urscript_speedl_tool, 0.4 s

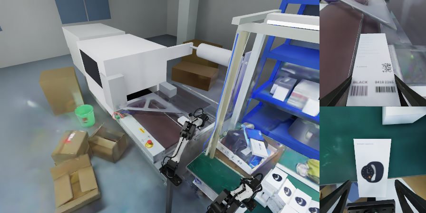R 559 1174 528, 19 97 13, 57 0 -82, 94. L 304 1139 1271, -46 59 66, 80 -4 60, 81. Camera 1244, 0 59 81, 100 0 0

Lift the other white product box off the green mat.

speedl(in_tool([-0.024, 0.000, 0.069, 0.00, -0.02, -0.01]), a=5) # right
rq_move(0) # right
speedl(in_tool([0.042, -0.012, 0.102, 0.01, -0.02, 0.03]), a=5) # left
rq_move(97) # left
